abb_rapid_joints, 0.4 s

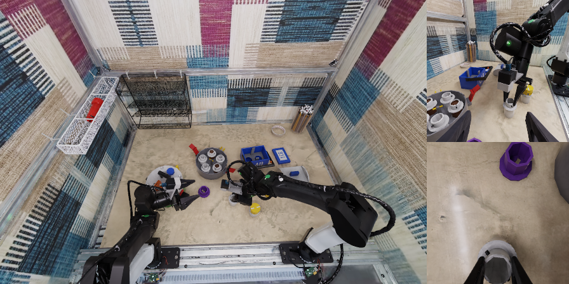R joints 44 87 51 -27 -16 -32, 220 -34 68, 11 49 -86, 98 -19 1, 30. L joints -3 54 8 47 69 0, 207 137 195, 31 -95 0, -95 -31 0, 63. Camera -113 60 882, 63 -1 -78, -3 -100 -1
T_ROB_R: MoveAbsJ [43.7,87.5,51.1,-27.2,-15.9,-32.2], vmax, fine, tool0;
T_ROB_R: g_MoveTo 29.5;
T_ROB_L: MoveAbsJ [-2.9,54.3,7.7,47.3,69.0,0.0], vmax, fine, tool0;
T_ROB_L: g_MoveTo 63.3;

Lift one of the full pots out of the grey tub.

T_ROB_R: MoveAbsJ [43.7,85.8,51.6,-28.1,-15.8,-32.3], vmax, fine, tool0;
T_ROB_R: g_MoveTo 49.1;
T_ROB_L: MoveAbsJ [-2.9,54.3,7.7,47.6,69.0,-0.1], vmax, fine, tool0;
T_ROB_L: g_MoveTo 64.3;
